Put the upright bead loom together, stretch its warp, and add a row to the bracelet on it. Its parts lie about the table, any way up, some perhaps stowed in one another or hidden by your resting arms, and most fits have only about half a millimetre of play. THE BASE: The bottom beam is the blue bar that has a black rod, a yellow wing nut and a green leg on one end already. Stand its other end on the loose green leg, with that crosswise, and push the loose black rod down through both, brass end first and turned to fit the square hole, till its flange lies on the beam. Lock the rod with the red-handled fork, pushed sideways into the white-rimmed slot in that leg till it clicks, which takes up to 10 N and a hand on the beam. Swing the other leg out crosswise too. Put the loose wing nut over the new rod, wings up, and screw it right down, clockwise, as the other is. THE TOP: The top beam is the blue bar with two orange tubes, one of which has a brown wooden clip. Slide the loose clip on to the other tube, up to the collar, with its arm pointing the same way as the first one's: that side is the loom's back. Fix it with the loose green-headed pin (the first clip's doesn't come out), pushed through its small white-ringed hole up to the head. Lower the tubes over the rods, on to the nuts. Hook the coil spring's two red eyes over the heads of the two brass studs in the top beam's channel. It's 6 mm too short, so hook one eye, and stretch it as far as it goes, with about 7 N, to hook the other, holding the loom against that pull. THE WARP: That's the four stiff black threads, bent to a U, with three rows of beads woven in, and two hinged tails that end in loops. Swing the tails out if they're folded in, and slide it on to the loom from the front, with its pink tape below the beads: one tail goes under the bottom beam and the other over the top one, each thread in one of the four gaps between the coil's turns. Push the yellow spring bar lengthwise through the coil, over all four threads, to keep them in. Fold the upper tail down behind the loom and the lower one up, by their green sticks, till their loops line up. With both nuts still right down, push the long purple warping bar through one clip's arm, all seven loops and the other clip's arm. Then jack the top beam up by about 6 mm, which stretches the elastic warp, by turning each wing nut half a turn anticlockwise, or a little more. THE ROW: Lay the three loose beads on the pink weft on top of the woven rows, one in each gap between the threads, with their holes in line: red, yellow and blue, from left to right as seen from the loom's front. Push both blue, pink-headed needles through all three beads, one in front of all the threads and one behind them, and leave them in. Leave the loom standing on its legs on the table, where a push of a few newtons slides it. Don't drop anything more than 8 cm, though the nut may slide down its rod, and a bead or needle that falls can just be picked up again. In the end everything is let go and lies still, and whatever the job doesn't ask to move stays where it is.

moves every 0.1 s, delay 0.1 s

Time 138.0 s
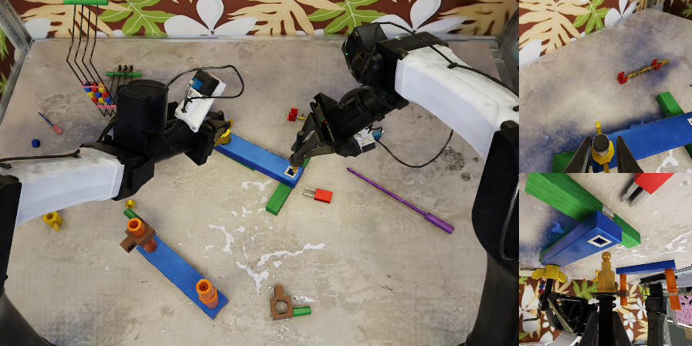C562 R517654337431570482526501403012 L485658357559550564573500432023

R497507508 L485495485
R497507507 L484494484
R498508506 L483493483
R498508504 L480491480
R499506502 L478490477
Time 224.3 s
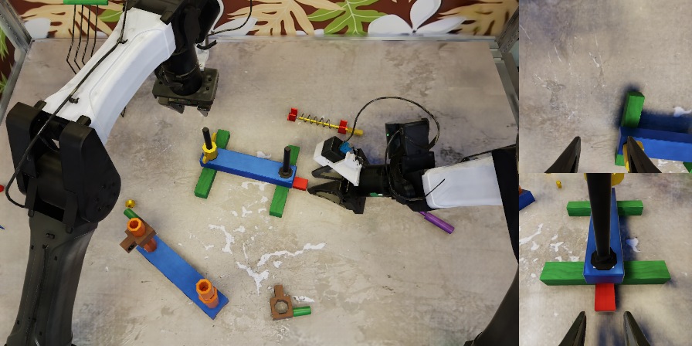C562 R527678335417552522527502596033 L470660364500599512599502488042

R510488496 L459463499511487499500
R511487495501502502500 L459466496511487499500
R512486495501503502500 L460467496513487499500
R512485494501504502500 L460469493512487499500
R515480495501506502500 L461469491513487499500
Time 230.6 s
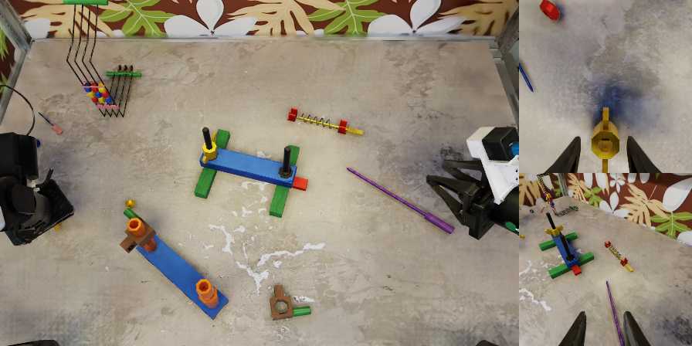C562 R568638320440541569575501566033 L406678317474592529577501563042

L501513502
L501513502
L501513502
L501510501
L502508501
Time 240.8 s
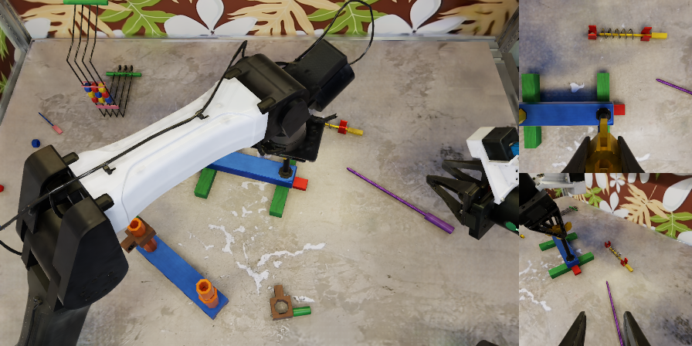C562 R568638320440541569575501566034 L515651339510593536597499474025

hold
L499501501
L498501501
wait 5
L501503500
L501505500
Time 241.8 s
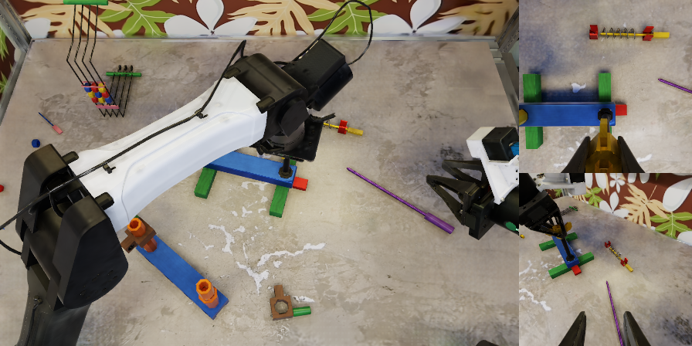C562 R568638320440541569575501566034 L514651340510593536597500474025

L501508500
L501506500
L501506500
L502505501
L501507500
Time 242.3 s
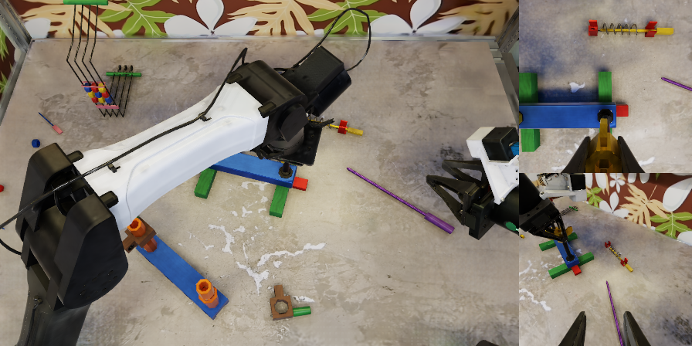C562 R568638320440541569575501566034 L514655339510593535597500474025

L502505501
L502505501
L501504500
L501506500
L501505500
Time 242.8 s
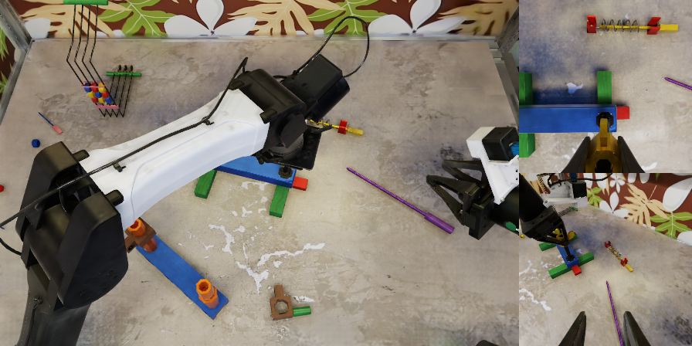C562 R568638320440541569575501566034 L514658339510593535597500474025

L501505500
L501506500
L501507500
L501504500
L501502500
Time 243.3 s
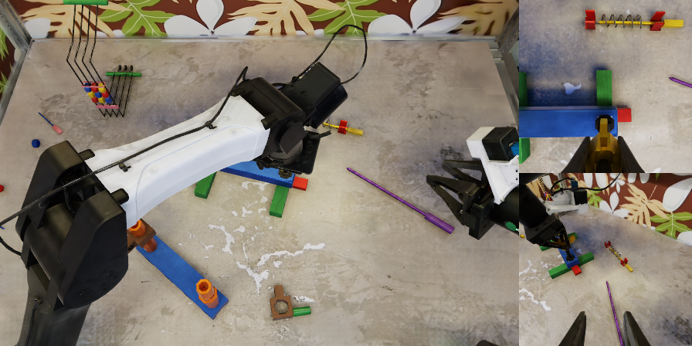C562 R568638320440541569575501566034 L514661339510593535596499474025

hold
hold
hold
L501500500500500500514
L501499500500500500513
L501499500500500500512
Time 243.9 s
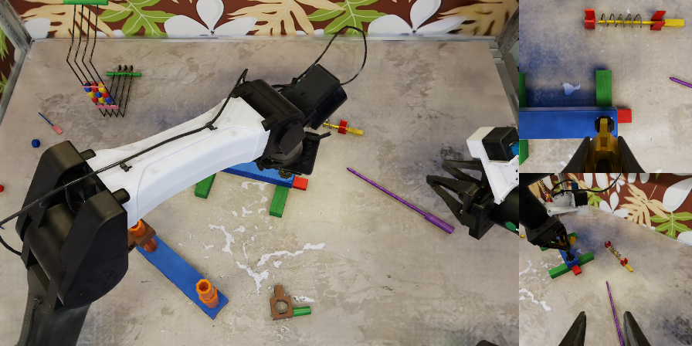C562 R568638320440541569575501566034 L515662339510593535596499474031

hold
hold
hold
hold
hold
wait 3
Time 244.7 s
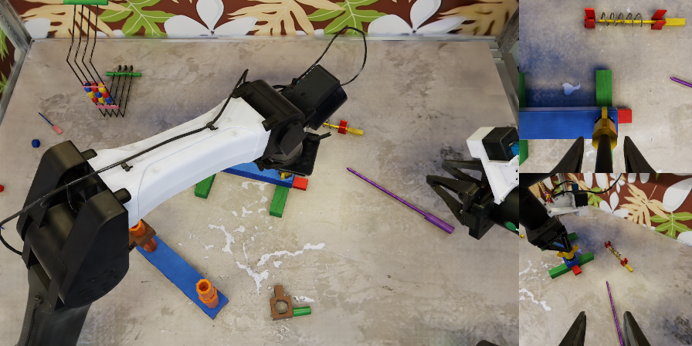C562 R568638320440541569575501566034 L515662340510593535596499474037

hold
hold
hold
hold
L499495497
L499489495
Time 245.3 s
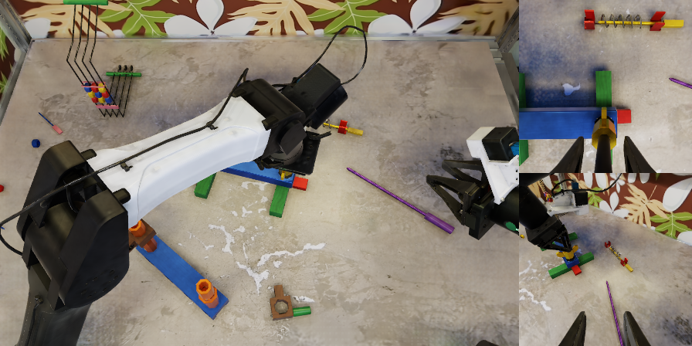C562 R568638320440541569575501566034 L515662340510593535596499474037

L499485494
L498481494
R491502503501494494510 L498478493
R482504506502488488510 L499475492
R475504509503484483506 L499471493502499497500
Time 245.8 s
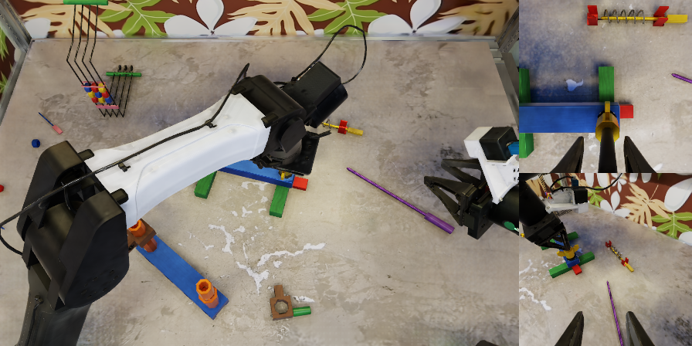C562 R566639320438542567573499568040 L513660338508594533596501474037

R475505509504484480500 L500467494503499496500
R477506509504484479500 L497465497504497495500
R478508509503484479500 L497463500505496493500
R479509509503484478500 L493465503505497493500
R479510508503484478500 L490468505504498492500
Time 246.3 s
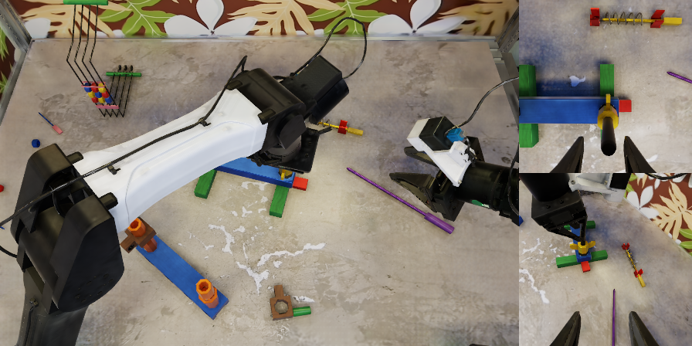C562 R555640324434554553552482583043 L513656337509594534597500475037

R479510507504484478500 L486472506503499493500
R480510507503484478500 L481478507502500493500
R480510507503484478500 L479482506501501493500
R480510508503483478500 L481484505501503493500
R480511507503483478500 L483482504502504493500
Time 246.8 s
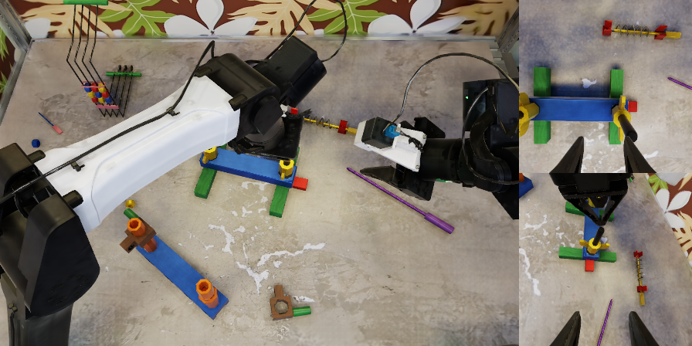C562 R544642328438567541525468591043 L507651340512593534597495478037

R480512506503483478500 L485481504502505492500
R481512505503483477500 L483481504503505492500
R481511506502483477500 L482481504503505491500
R482511506502483477500 L477480504504506490500
R483512506502483477500 L473479504504507489500
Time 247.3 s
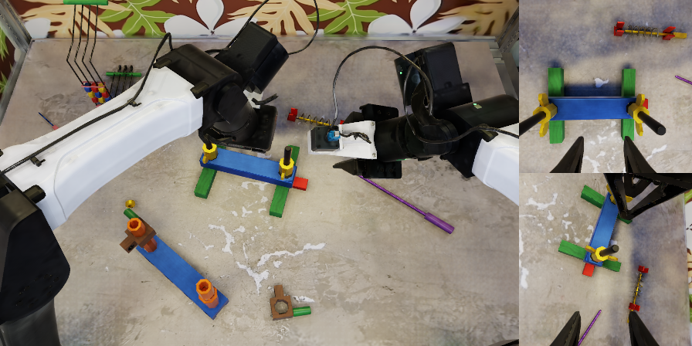C562 R532644333448580531494460591043 L498649342518593532596490476037

R486512503501484478500 L467477503506508488500
R488512502501485480500 L464476503508509487500
R492510500500488483500 L471477501508509488500
R494510499500490484500 L473477499510510488500
R495509499500490485500 L473478497512511487500
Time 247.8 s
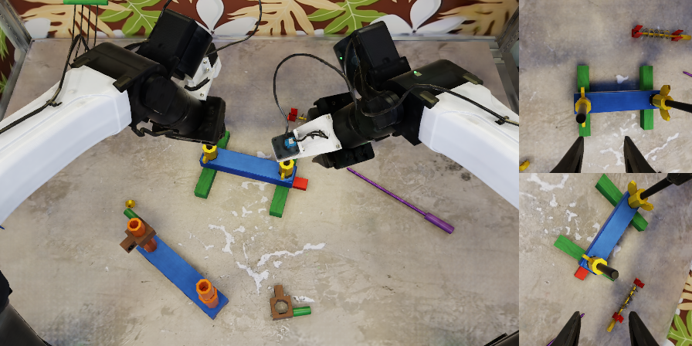C562 R524646336461588526468460586043 L482646343527590533594482472037

R494508500500490486500 L468480494512511487500
R495508500499491488500 L465478493515511487500
R497508499499493489500 L468477492518512487500
R498508498498494489500 L470478488519513488500
R499508497498494490500 L472479485521514489500
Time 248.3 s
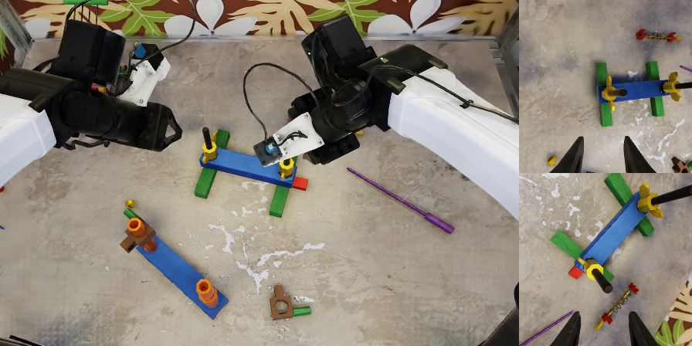C562 R520647338469592525454463581043 L464643340540583539590474465037

R498507498498494491500 L473479484524514490500
R500507496498495492500 L479481484523513491500
R499507497498495492500 L480482482526514493500
R499507497498495492500 L480482480528514494500
R499507497498496493500 L487485482525512495500
